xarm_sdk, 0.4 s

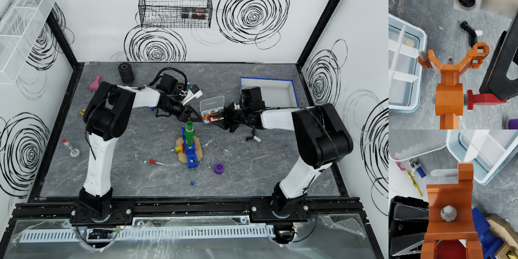R 335 -90 98, 31 79 -54, -57 -30 -77, 27. L 353 -34 73, -14 -87 -48, -77 -21 61, 13. Camera -196 20 860, 53 -4 -85, -3 -100 3
right.set_servo_cartesian([335.0, -89.9, 97.8, -124.9, 20.8, -35.3])
right.set_gripper_position(243)
left.set_servo_cartesian([353.1, -33.8, 72.8, 128.2, -39.3, -35.8])
left.set_gripper_position(119)

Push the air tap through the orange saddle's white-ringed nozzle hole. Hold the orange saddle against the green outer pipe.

right.set_servo_cartesian([334.4, -90.6, 96.6, -124.9, 20.5, -35.1])
right.set_gripper_position(367)
left.set_servo_cartesian([352.7, -34.0, 73.5, 127.9, -39.3, -35.7])
left.set_gripper_position(0)
